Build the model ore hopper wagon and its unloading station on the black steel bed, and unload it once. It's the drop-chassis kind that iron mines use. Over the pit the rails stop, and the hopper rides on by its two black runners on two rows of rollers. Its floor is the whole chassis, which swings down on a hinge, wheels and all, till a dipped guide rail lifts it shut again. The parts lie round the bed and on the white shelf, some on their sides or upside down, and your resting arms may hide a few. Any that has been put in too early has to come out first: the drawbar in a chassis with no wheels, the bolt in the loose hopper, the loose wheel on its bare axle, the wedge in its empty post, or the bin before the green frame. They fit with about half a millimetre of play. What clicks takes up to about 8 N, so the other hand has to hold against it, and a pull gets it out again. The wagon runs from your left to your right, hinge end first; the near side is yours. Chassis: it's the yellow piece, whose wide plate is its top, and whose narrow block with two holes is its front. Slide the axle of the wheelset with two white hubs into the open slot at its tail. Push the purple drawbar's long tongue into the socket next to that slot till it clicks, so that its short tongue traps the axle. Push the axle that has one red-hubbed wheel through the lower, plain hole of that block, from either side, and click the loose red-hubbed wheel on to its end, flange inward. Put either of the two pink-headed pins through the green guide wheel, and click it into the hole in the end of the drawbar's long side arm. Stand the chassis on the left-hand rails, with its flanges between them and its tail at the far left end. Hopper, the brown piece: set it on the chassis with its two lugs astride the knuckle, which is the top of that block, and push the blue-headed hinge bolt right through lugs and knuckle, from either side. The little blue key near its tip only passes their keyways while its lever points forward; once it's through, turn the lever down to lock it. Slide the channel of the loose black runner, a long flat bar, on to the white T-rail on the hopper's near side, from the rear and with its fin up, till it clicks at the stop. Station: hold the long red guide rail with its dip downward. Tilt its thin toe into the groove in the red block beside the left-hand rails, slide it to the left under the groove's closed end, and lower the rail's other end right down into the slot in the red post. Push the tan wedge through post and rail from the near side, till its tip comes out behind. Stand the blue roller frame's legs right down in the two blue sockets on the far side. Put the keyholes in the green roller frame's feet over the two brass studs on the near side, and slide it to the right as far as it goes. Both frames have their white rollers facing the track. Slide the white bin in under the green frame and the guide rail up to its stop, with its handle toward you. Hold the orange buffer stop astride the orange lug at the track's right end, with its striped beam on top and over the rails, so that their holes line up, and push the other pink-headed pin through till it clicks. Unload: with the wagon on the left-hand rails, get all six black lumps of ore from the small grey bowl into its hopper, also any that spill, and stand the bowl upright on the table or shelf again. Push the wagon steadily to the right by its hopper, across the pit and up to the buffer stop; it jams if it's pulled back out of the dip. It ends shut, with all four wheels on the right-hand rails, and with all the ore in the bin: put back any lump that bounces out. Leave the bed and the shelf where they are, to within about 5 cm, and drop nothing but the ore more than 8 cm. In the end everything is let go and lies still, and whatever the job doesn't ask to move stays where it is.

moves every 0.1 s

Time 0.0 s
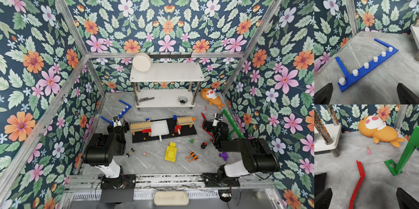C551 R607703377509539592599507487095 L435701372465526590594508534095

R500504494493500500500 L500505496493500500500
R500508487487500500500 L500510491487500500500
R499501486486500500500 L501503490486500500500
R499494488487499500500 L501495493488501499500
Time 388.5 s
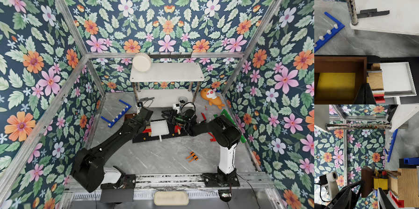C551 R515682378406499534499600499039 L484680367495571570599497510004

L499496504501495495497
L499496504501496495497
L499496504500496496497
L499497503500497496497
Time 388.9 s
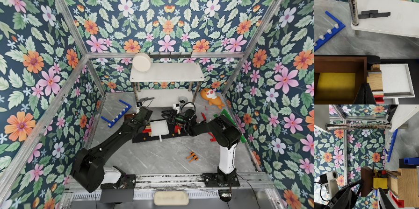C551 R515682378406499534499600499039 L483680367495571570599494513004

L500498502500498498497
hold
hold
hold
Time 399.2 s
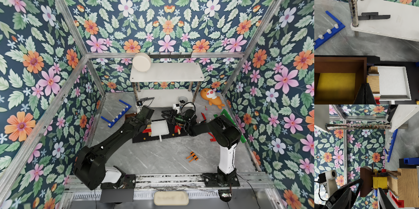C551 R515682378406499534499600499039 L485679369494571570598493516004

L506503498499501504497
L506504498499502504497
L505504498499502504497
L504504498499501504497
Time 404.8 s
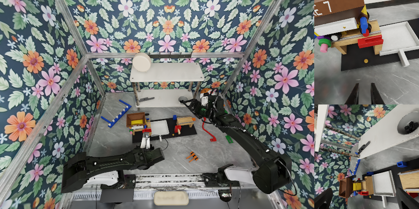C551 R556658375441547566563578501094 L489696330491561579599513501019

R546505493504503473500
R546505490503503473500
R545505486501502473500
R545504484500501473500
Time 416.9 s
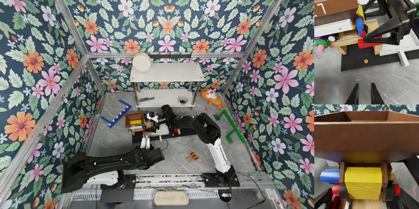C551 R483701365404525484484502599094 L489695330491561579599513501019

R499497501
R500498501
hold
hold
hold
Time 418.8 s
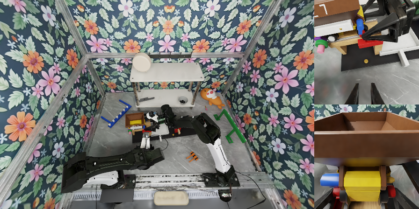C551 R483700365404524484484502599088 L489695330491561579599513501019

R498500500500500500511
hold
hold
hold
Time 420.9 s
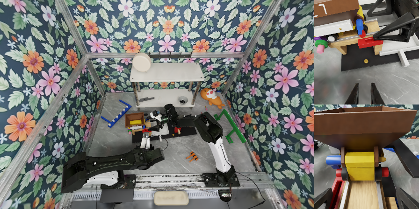C551 R490702367405525484484504599094 L489695330491561579599513501019

R517484499
R515484499
R512485497502499502500
R509485496502499502500
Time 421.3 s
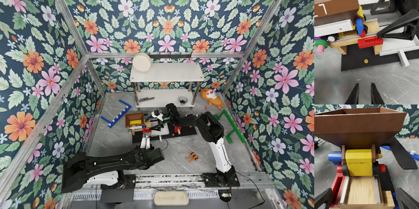C551 R492702368405525484484504599094 L489695330491561579599513501019

R508486496
R507484497503499502500
R507484497503499502500
R506485498503499502500
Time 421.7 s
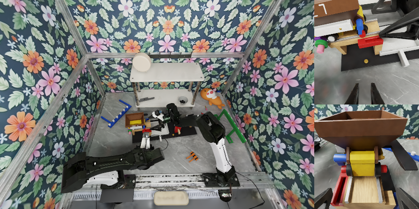C551 R493699367404524484484503599094 L489695330491561579599513501019

R504491499
R503499499
R501505499
R501505499
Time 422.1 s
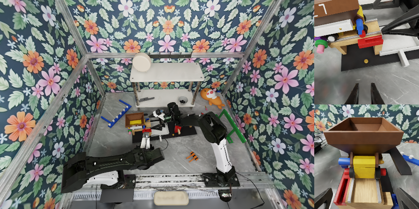C551 R494697367404523483483501599094 L489695330491561579599513501019

R500503500
R500503500
R500503500
R500503500
R500503501
R500503500
R500503500
R512499496498498499500 L510497507496500498500
R525496491497495499500 L520494514491500496500
R535492494499497500500 L525486524491499494500
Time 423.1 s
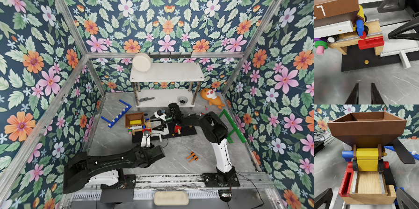C551 R498699366405525481482505598094 L490695333490564577599513503019

R538483500503499502500 L529479530492498492500
R530488503504500503500 L523480528496498493500
R521498503503501502500 L516483525498497495500
R511503499 L513486521498498496500
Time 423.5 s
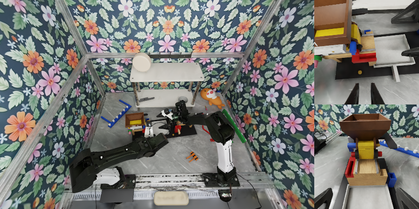C551 R508698368404525484485504599094 L494689342488566574599508509019

R504502497 L513486521498498495500
R499496498503498502500 L513487520498499495500
R498494499503498502500 L513489518498500496500
R498494499503499502500 L513491517498500496500
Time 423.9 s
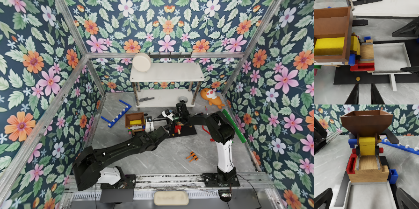C551 R509699368405525484485504599094 L495686348487567573599506512019

R498494499502499502500 L513490517498501495500
R498495499 L513490518498501495500
R499496499 L513490519498501495500
R499497500 L514490519498501495500
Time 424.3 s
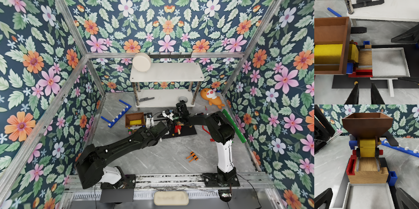C551 R509698368404524484484502599094 L495684352486568572599505514019

R500498500 L514490519499501495500
L514490520499501495500
L515491521498502495500
L516488531498503494500
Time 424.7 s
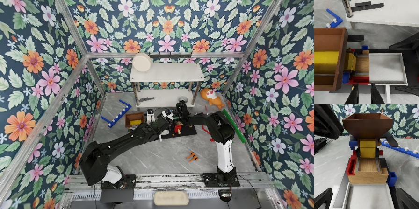C551 R509698368404524484484502599094 L497682358486569571599504515019

L517486539498503493500
L517487533499503493500
L514486535501502493500
L510485537502501494500
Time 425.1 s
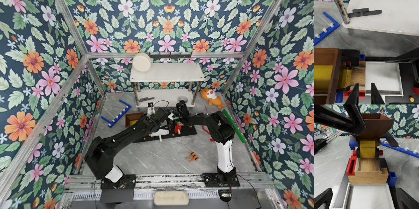C551 R509698368404524484484502599094 L497679367487570570599502517019

L506482546503499494500
L505483551505498494512
L505485551505499494512
L507488542504501494506
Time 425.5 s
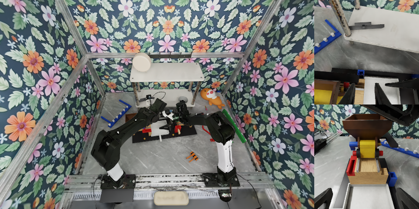C551 R509698368404524484484502599094 L495677381484569571597500522031

L508491539504502495500
L509492538504502495500
L510497539504502495500
L510501538503502496500
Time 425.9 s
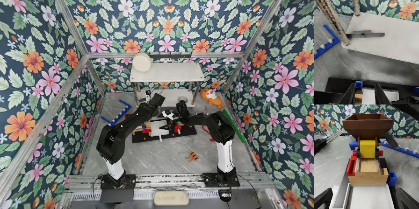C551 R509698368404524484484502599094 L494677391483568571597499524031

L510503532503503496500
L511502529503503496500
L511499525503503496500
L511497524503503496500
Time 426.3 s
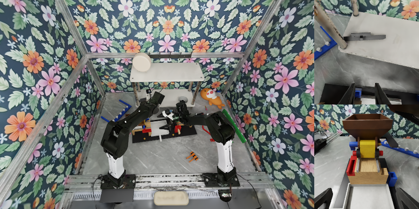C551 R509698368404524484484502599094 L494681396482569570597500524031

L510498522503503496500
L509500520503503496500
L509501520503503496500
L509501520503503496500
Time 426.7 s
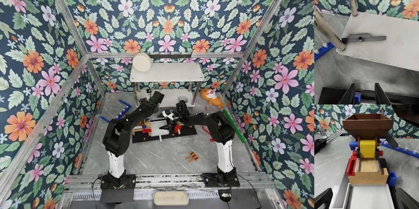C551 R509698368404524484484502599094 L494683399482569570597501524031

L508501521503503496500
L508500521503503497500
L507500521503503497500
L507500520502503496500
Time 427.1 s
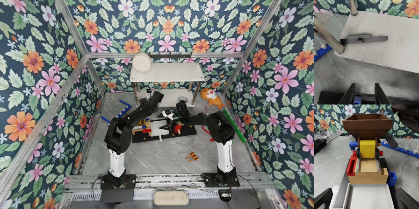C551 R509698368404524484484502599094 L493686402481570569597503523031

L506501519502502496500
L505501519502502496500
L505502519503502497500
L504502519503502497500
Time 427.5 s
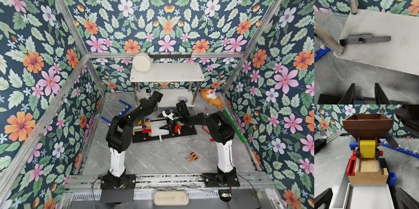C551 R509698368404524484484502599094 L492689404481571568597504524031

L500507524502501497500
L495512528502500497500
L495511528502499496500
L497508524503500496500
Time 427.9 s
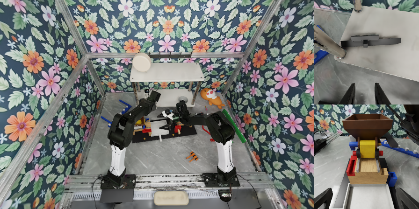C551 R509698368404524484484502599094 L487695408477572566596506527031

L502502522504501495500
L505497522505502495500
L505497522505501495500
L504498522505501495500
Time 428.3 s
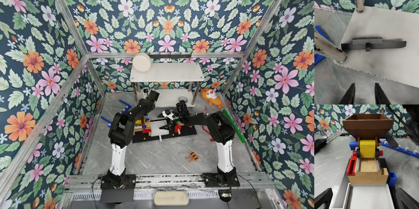C551 R509698368404524484484502599094 L486696410477571566596505528031

L503499521505501495500
L503499520505501495500
L503498520505501496500
L503498520505501496500
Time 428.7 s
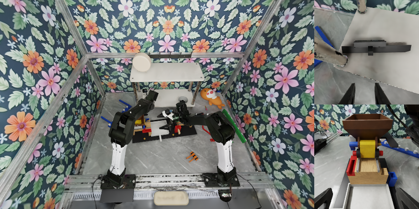C551 R509698368404524484484502599094 L484698413476571566596505529031

L504498520505502496500
L503497521505501496500
L503497521505501495500
L504497520505501495500
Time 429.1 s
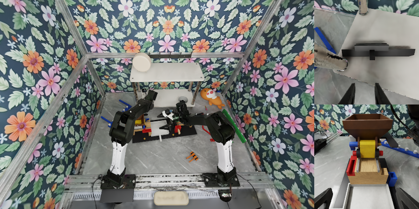C551 R509698368404524484484502599094 L482699415476570567595504530031

L504498519505502495500
L505498519505502495500
L506497518505502496500
L507496516505502496500
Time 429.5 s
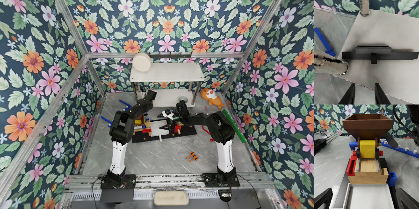C551 R509698368404524484484502599094 L482700416475570567595504531031

L508495515505502496500
L508494514505502496500
L507494513504502496500
L507495513504502496500
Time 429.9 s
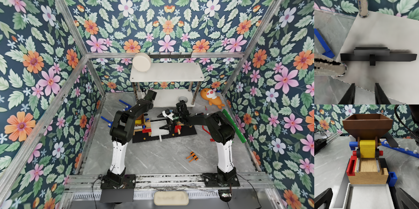C551 R509698368404524484484502599094 L482700417476569568595502531031

L506495511503502497500
L504497508502502498500
L502498504
hold
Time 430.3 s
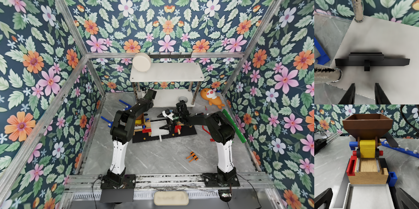C551 R509698368404524484484502599094 L483699420479568570596499529031

hold
hold
hold
L499505506
L498509510499499501500
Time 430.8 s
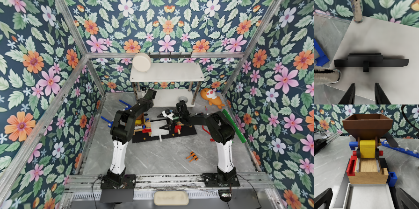C551 R509698368404524484484502599094 L484699421479568571596499529031

L497511513
L497512511
L497508505
L498506504
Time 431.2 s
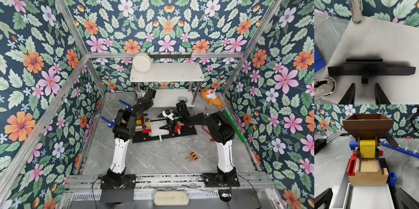C551 R509698368404524484484502599094 L483702424478568570596500530031

L498505504
L498505505
L497507505
L498507506
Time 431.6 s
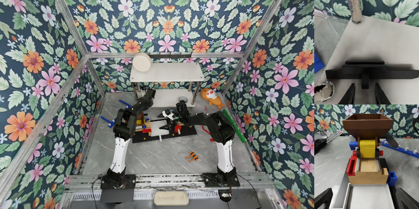C551 R509698368404524484484502599094 L482704426478568570596500530031

L499505504
L500502502
hold
hold
hold
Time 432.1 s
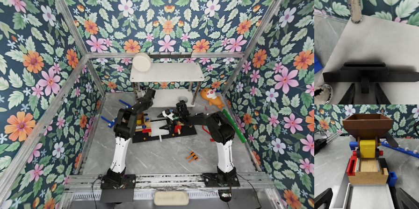C551 R509698368404524484484502599094 L482705427478569570596500530031

L500500500500499500469
L500500500500499500469
L500500500500499500488
L500501499500500500491
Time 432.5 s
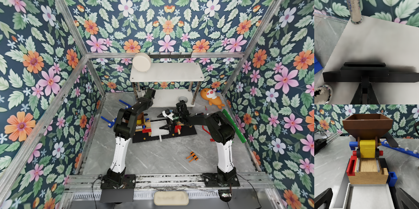C551 R509698368404524484484502599094 L482705427478568570596500530009

L500501499500500500491
L500501499500500500491
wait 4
R505498500507498501500 L502497492495499503491
R510497500513496502500 L504492484490498505491
R504492499520495503500 L512485489491499504491
R498486499525495504500 L520482496494499503491
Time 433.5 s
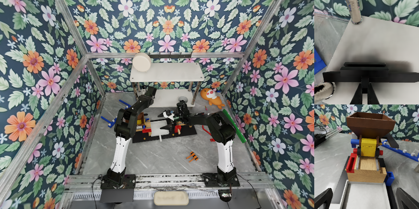C551 R510697368404524484482491598094 L484701427478571567596503529010

R492482497527494505500 L522485494496501501491
R490482499527495505500 L518491488495503501491
R486482499528495505500 L513495477493503499491
R484482500528495505500 L514491473494502496491
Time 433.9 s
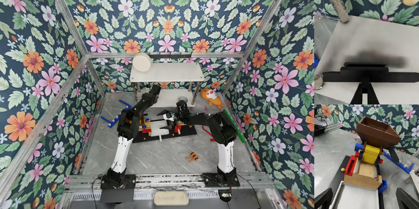C551 R508694367404524484477469592094 L491699425480573565597504526010

R484480502530495506500 L517489467493502492491
R483476504531495507500 L519487461492501488491
R483475505533495508460 L518482464492501486491
R482476505534496509460 L514480469493499486491
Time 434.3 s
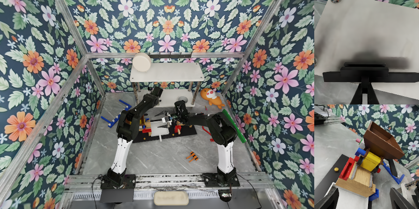C551 R505692366404524485474447581065 L496700417488580559597497524010

R482480505534496509460 L507482475493498486491
R482483505533496509460 L502487476492498487491
R482488504533496509460 L499489477491498487491
R482493504532496508474 L498488477490498487491
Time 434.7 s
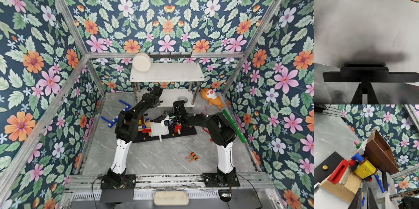C551 R501689366403521486475425561005 L499699412497584553596487526010

R482500504531497508491 L495486477490499488491
R482506504529497507500 L496484476490500488491
R482515503524498505500 L499481475492502489491
R482521502518498503500 L502480473493503490491
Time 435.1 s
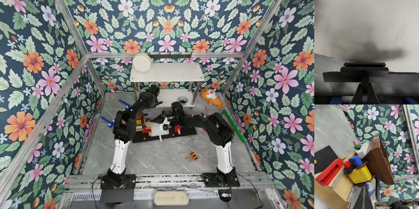C551 R497689365403518486478411540000 L498698409505588546594480527010

R479520500512498501500 L503479475495503493491
R476516498508498501500 L504479478497503495491
R480510500506499501500 L503480481498503496491
R486506503504500501500 L502482481498503497491
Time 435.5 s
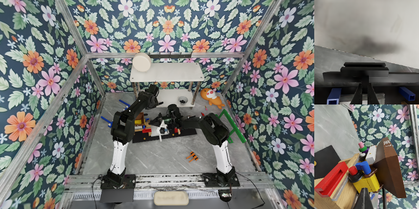C551 R492693362403519484477409534000 L499696405510589544594477525010

R492505506503501501500 L502482481498503497491
R494505508 L503482481497504497491
R494505507 L503482480497504497491
R494505507 L503482479497505497491
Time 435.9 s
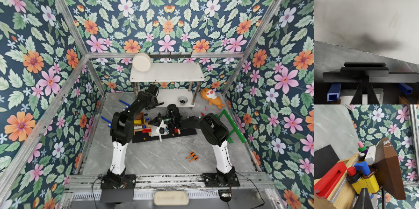C551 R491693363403519485477408533000 L500694403513590542594475524010

R496505505 L503481479498505497491
R497503502 L503480478498506497491
L503480477498506497491
R498499500 L503481476497507497491
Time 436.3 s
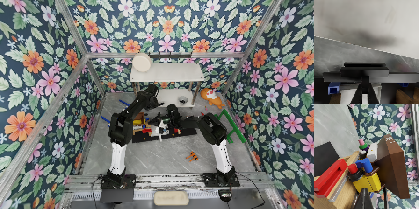C551 R491695364403519486478408532000 L500692401516590541594473522010

L501480472496508497491
L499478469495509497491
L489473465496509498491
L481467462497509500491
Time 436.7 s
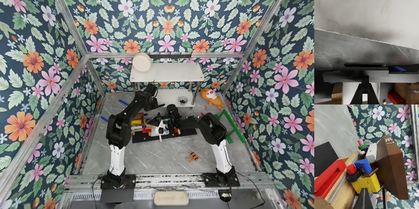C551 R490694364403518486478408531000 L500688395521590537594472516010

L481470466498508500491
L473470471500505501491
L468473474501503502491
L464476474500502502491
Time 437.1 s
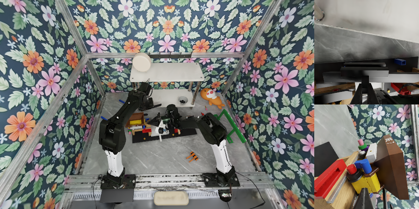C551 R490694364403518486478408531000 L492680389521590539595472514010

L461474474501501503491
L460474473502501503491
L461477472502501504491
L461479469501502504491
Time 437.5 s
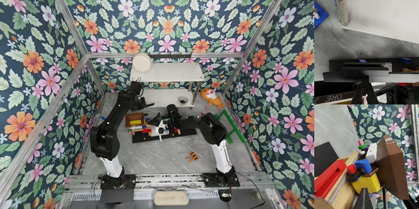C551 R490694364403518486478408531000 L480672385517589542596474515010

L462481468501502505491
L463483467501502505491
L465486463500503506491
L466488459499503506491
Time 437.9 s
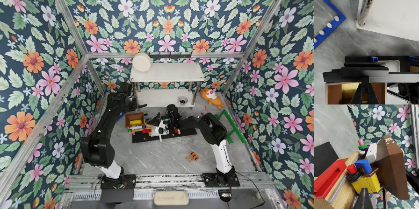C551 R490694364403518486478408531000 L468667378513588545596478515010

L467491456498504507491
L478494465497504505491
L482498462495504505491
L484503458493504505491
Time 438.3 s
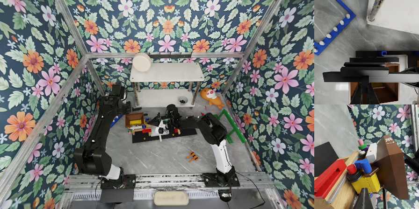C551 R490694364403518486478408531000 L460665369510589544598483514010

L480506449491504506491
L483503456493503505491
L486505454491504505491
L489510451488504504491
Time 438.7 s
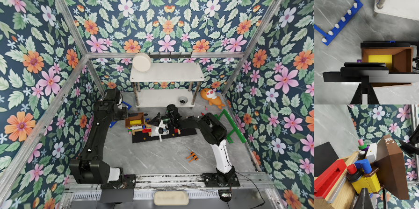C551 R490694364403518486478408531000 L456666359507592540598487513010

L488515445485504504491
L491512454487503504491
L492511452486503503491
L493512449485503503491
